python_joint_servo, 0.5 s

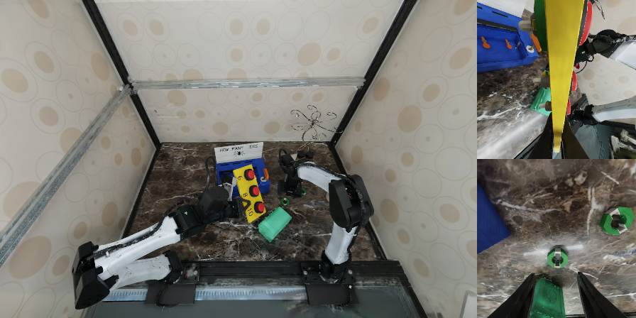R joints 19 106 74 -55 0 28, 324 -191 61, 3 2 -100, -15 -99 -2, 59. L joints -56 59 46 -16 2 -51, 192 14 242, 47 -73 -50, -31 -66 68, 8. Camera -135 40 883, 65 1 -76, 0 -100 -1
right.servo_j([0.333, 1.853, 1.289, -0.962, -0.002, 0.490])
right.gripper.move(0.059)
left.servo_j([-0.974, 1.037, 0.806, -0.288, 0.030, -0.894])
left.gripper.move(0.008)

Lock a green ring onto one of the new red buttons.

right.servo_j([0.335, 1.853, 1.281, -0.972, 0.010, 0.495])
left.gripper.move(0.000)
